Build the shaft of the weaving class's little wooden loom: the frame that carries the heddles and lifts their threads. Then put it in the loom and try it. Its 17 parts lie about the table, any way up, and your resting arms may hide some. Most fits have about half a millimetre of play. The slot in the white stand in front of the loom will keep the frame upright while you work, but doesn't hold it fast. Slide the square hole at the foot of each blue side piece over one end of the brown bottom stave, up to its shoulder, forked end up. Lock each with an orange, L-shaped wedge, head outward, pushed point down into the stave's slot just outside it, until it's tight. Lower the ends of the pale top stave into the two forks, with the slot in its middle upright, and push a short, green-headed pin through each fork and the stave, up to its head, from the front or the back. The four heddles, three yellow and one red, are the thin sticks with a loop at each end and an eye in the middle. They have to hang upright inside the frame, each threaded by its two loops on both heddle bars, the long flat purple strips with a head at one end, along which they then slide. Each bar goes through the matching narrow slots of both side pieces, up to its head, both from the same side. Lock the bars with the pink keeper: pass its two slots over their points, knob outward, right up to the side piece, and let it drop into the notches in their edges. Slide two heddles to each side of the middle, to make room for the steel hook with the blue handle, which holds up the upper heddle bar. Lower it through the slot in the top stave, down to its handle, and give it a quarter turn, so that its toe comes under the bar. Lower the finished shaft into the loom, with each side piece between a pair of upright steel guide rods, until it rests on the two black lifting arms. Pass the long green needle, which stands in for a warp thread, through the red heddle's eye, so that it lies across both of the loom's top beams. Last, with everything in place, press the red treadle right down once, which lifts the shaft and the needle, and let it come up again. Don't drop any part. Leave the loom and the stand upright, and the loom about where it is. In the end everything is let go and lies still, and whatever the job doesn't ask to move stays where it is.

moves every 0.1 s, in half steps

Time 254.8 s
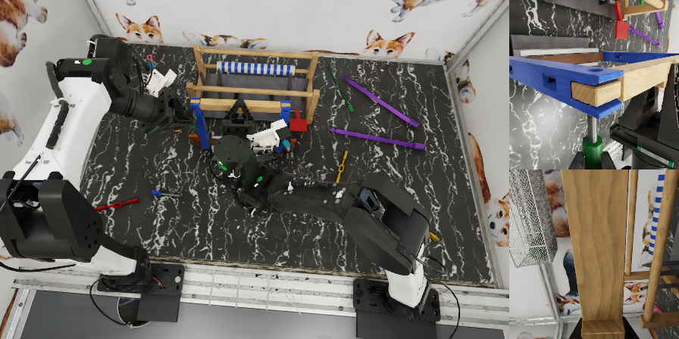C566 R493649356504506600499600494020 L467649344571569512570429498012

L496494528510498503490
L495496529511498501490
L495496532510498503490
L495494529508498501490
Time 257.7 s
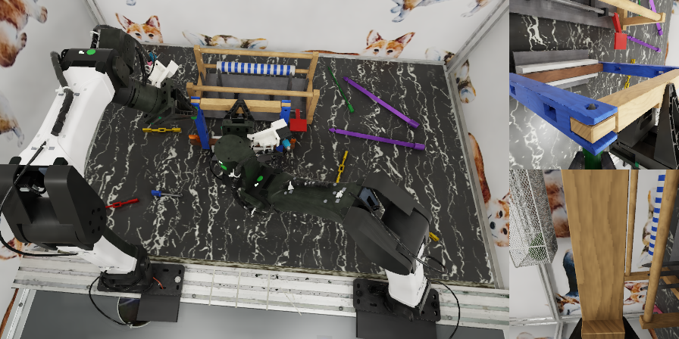C566 R493649356504506600500600494020 L467649349571569513570429497012

R496488498 L498500507
R495486496 L498498514501498502490
R495486496 L498500514
R495486496 L498498514504498502490
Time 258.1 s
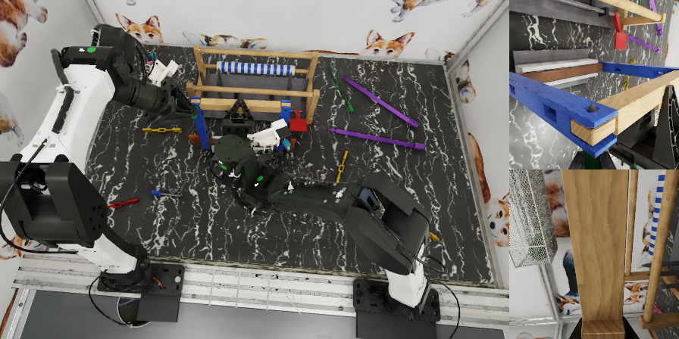C566 R493649356504506600500600494020 L467649350571570512570429498012

R495486496 L498498520507500502490
R495486496 L497498522510500503490
R496486498 L498496524512500503490
R495486496 L498496524514500502490
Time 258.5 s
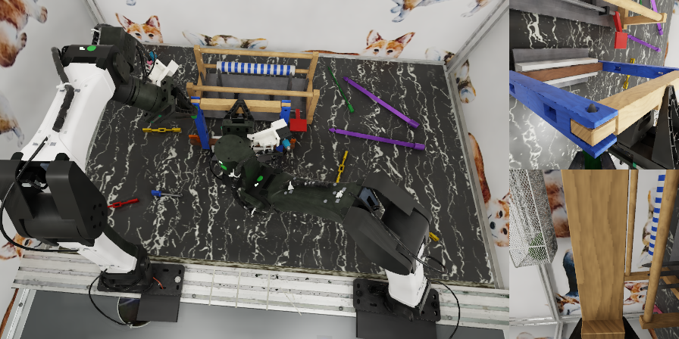C566 R493649356504506600500600494020 L467649350571570511570429500012

R496486498 L498496524514500502490
R496486498 L499498518511500501490
R495486496 L500500513508500501490
R495486496 L501500507506500501490
R496486498 L502500509506500501490
R496486498 L502500509506500501490
R495486496 L500500510506500501490
R496486498 L499500508506500501490
R496486498 L500500510506500501490
R496486498 L502500509506500501490
R495486496 L502500509506500501490
R496486498 L500500510506500501490
R496486498 L500500510507500502490
R496486498 L500500510507500502490
R496486498 L500500510506500501490
R496486498 L499500508506500501490
R496486498 L499500508507500502490
R496488498 L500500510507500502490
R496488498 L502500509506500501490
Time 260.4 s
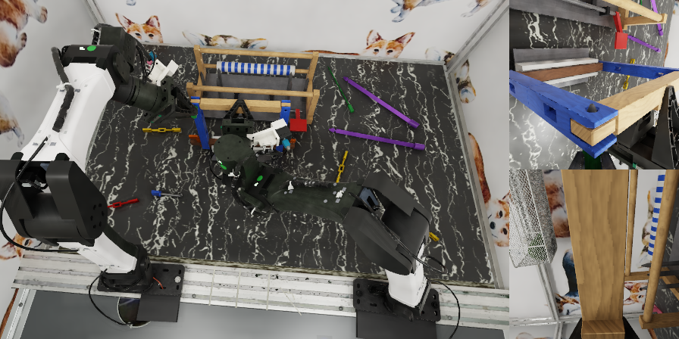C566 R493649356504506600500600494020 L467649350571570511570429500012

R496488498 L499500508506500501490
R496488498 L499500508507500502490
R496488498 L499500508507502502490
R496488498 L501500507507502502490
R496488498 L501500507507502502490
R496488498 L501500507507502502490
R496488498 L499500508507502502490
R496488498 L499500508506500501490
R496490498 L499500508506500501490
R496490498 L501500507506502501490
R498490497 L501500507506502501490
R498490497 L501500507506502501490
R499494498 L501500504503500500490
R500498500500500500490 L500500500500500500490
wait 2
L500500500500500500540
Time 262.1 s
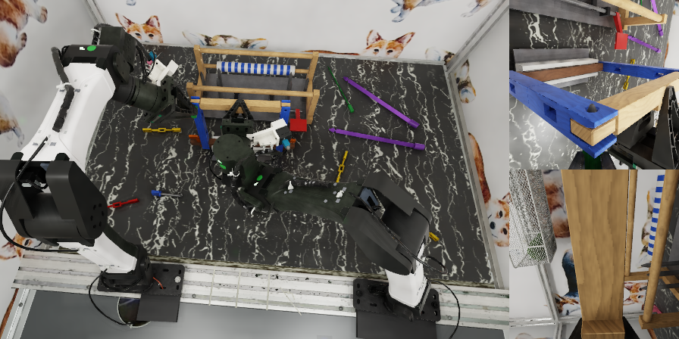C566 R493649357504507600500600493020 L467649350571570512570429500016

L500500500500500500540
L500500500500500500539
L502498499500500500511
L502498499500500500506
